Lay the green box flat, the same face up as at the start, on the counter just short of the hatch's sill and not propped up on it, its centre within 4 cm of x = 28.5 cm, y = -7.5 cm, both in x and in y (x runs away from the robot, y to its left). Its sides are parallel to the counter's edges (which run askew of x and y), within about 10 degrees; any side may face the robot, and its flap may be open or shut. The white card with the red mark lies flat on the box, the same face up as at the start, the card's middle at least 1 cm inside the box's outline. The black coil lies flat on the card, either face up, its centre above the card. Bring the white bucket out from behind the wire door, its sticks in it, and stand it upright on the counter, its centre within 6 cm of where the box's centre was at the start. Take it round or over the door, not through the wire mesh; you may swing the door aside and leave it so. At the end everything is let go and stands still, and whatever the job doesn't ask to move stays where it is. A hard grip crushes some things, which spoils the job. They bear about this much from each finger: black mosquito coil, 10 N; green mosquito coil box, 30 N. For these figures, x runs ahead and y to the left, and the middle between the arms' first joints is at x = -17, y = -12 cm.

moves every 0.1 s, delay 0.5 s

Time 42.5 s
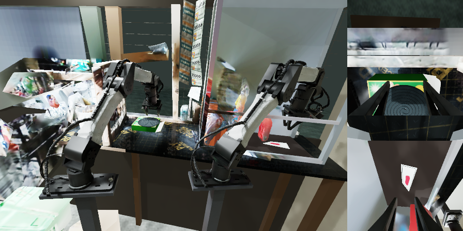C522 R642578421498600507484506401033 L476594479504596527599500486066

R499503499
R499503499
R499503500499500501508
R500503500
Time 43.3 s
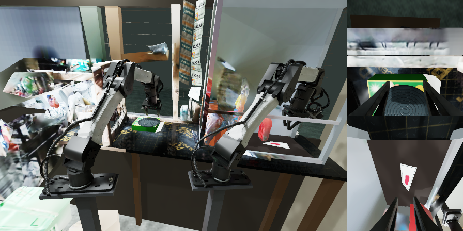C522 R641578421497600506484506401030 L476594479504596527599500486066

R506513506501502496514 L498506498497501501500
R511523510501503492513 L496512496495501501500
R509531512500505491522 L497512498496501501500
R510526514501505489515 L498511502
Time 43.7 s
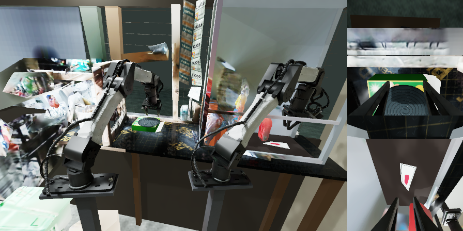C522 R641578421497600506484506401029 L476594479504596527599500486066

R509518512501506488524 L499509503499501500500
R507514508501506489516 L499508503501500500500
R505508504500505491509 L499508500
R505505503500504492500 L498508496502500499500
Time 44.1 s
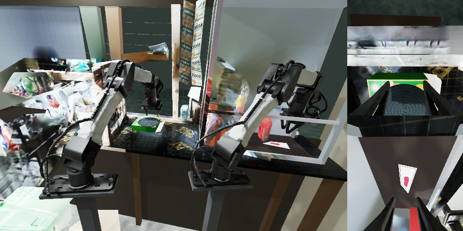C522 R640585421495600505483504402045 L476594478503597526599501486066

R502502500500503494500 L498503492
R498503497499502497500 L497503487501500499500
R500498497499501497500 L498502488502500499500
R504493500500501495500 L500501491504500499500
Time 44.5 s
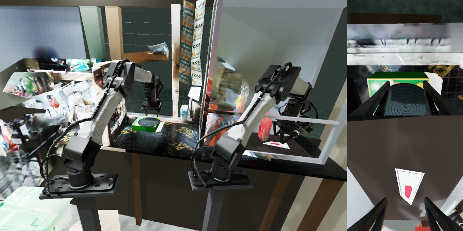C522 R638597423495600502479501402071 L475595477503597524599501485066

R505492500501501495500 L501502493504500499500
R505492500501501495500 L501502495503500499500
R505492500500501495500 L502502500
R505492500500501495500 L502502501501500499500
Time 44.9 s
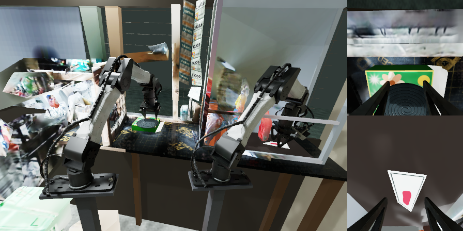C522 R636601423494600500477499403072 L474596472503597523599501485066

R504491500500500495500 L502499503
R504492501501500496500 L501496505
R503495501 L503484512508500499500
R502499501 L506472519517500498500
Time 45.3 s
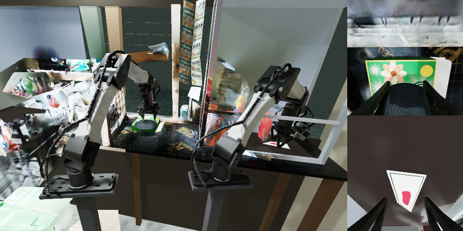C522 R636601423494600500477499403072 L472596467503597524599501485066

L507463519524500496500
R499502499 L507458520530499495500
R499502499 L507461515533499495500
R499502499 L508464512534498495500
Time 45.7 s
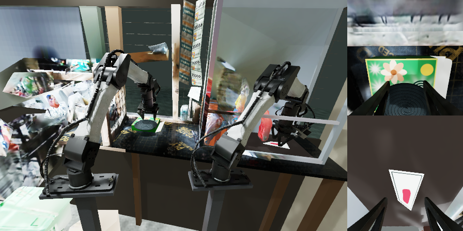C522 R636599423497600501476500403072 L472596467503597524599501485066

L508470503533498495500
L508470500534498494500
L506469493536497493490
L504465489537496492490
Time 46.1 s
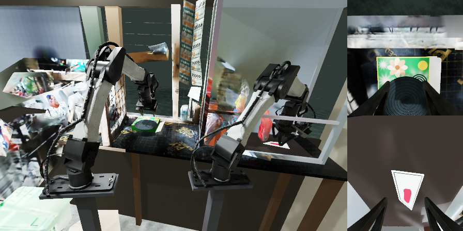C522 R637599423498600501476501403072 L471588466506592538599500486066

L506466500531496493494
L505464500530495492500
L503467495530495492500
L501475489525495493500
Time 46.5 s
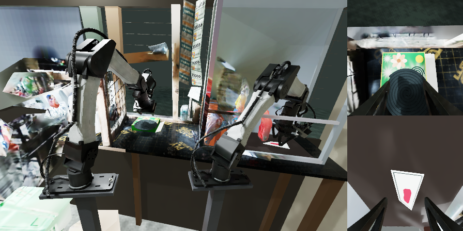C522 R637599423498600501476501403072 L470584459508581557599501485064

L500475486526495492500
L500472486530495490500
L500476481532495488500
L501476483533495487500
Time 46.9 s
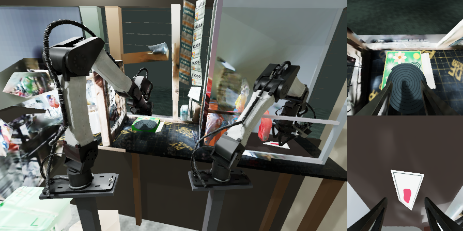C522 R637599423498600501476501403072 L470581451510566574599502486056

L504474492533496485500
L504474497532496484500
L504485502521498489500
L504491502511499494500
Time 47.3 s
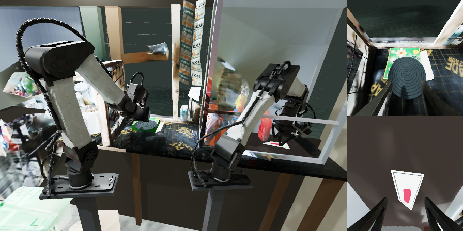C522 R637599423498600501476501403072 L468582440510553584599502487056

L505491504506499497500
L504500501501500500500
L503507499498500501500
L502512497497500503500
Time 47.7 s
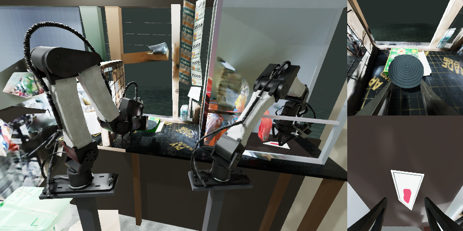C522 R637599423498600501476501403072 L467585433512536592599498488056

L501515496496501503500
L501515496496501503500
L501516495495501503500
L501517495495501504500
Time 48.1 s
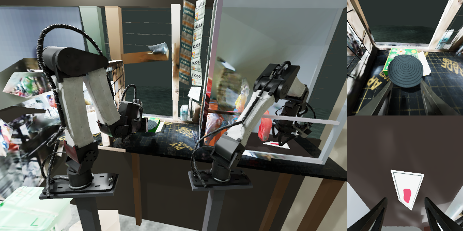C522 R637599423498600501476501403072 L468585433513534593599497488056

L501517495495501504500
L502517495495501503500
L502516496495501503500
L503514497499510523494
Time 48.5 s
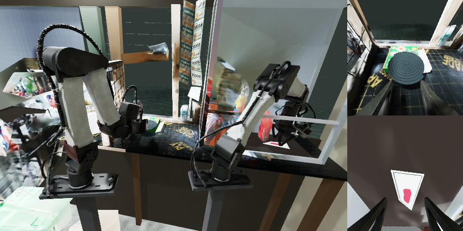C522 R637599423498600501476501403072 L467587432512537592599499487056

L503511498503518543494
L504509498506526559491
L504507499507530568494
L504507499508532572485
